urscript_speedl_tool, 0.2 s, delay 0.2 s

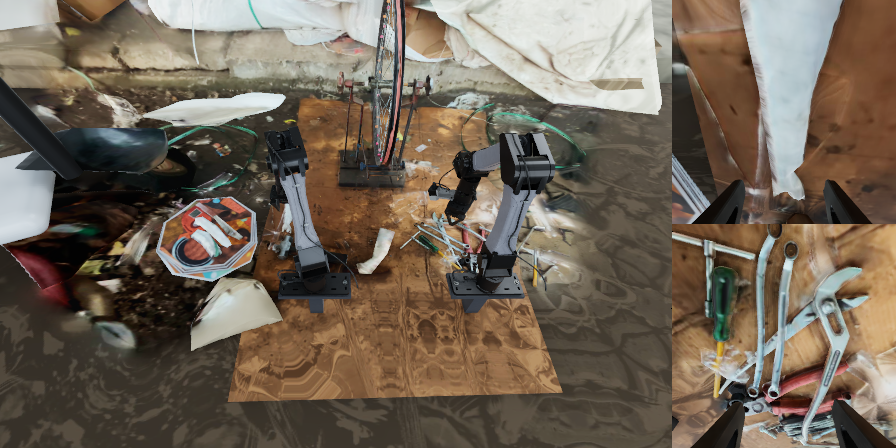R 421 937 784, 0 100 0, 54 0 84, 63. L -187 1000 878, -2 100 -1, 100 2 -5, 58. Camera 1057, 0 78 62, 100 0 0

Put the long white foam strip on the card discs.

speedl(in_tool([-0.014, 0.023, -0.001, 0.00, 0.00, 0.16]), a=5) # right
rq_move(80) # right
speedl(in_tool([0.000, 0.000, 0.000, 0.00, 0.00, 0.00]), a=5) # left
rq_move(92) # left
